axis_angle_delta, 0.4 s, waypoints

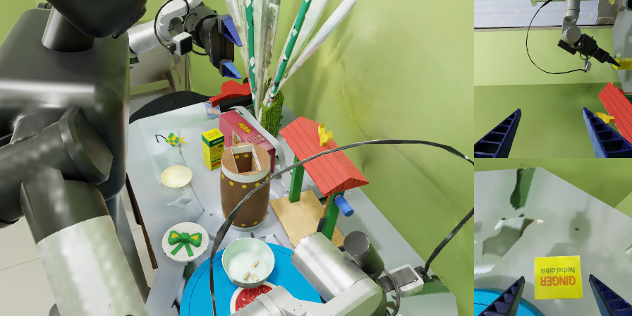R 500 -341 131, 56 9 -82, 15 -99 -1, 77. L 312 126 462, 18 -98 -1, 0 1 -100, 75. Camera 169 -611 851, 14 73 -67, 98 -19 0

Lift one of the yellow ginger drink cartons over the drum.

right position: 0.7 0.0 -0.7; rotation: -0.17 -0.07 0.98 0.5; gripper: 3.7
left position: 0.0 0.0 0.0; rotation: 0.28 -0.57 0.77 0.1; gripper: 7.5
